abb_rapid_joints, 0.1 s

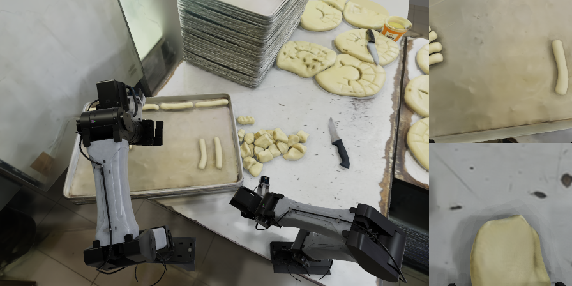R joints 59 72 30 -41 20 70, 147 -96 28, 35 -7 -93, -21 -98 0, 70. L joints 12 76 99 -84 7 10, 273 269 318, 48 -1 -88, 0 -100 1, 95. Camera -99 45 894, 52 3 -86, 3 -100 -1
T_ROB_R: MoveAbsJ [59.2,72.5,30.4,-41.0,20.2,70.2], vmax, fine, tool0;
T_ROB_R: g_MoveTo 70.1;
T_ROB_L: MoveAbsJ [12.1,76.0,98.6,-84.5,6.6,10.2], vmax, fine, tool0;
T_ROB_L: g_MoveTo 94.6;

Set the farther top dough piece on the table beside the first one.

T_ROB_R: MoveAbsJ [52.7,64.8,39.5,-53.9,17.7,60.4], vmax, fine, tool0;
T_ROB_R: g_MoveTo 76.2;
